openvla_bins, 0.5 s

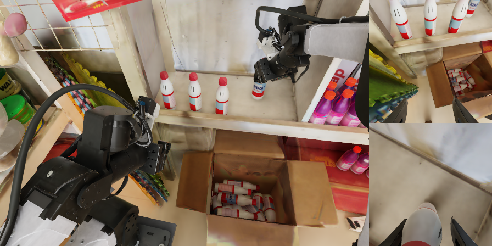R 256 -148 706, -9 13 99, 95 -28 12, 54. L -67 48 525, 37 -15 92, 91 24 -32, 56. Camera 1043, -10 -64 -76

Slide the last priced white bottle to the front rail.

128 128 128 127 129 129 127 128 128 128 128 128 128 159
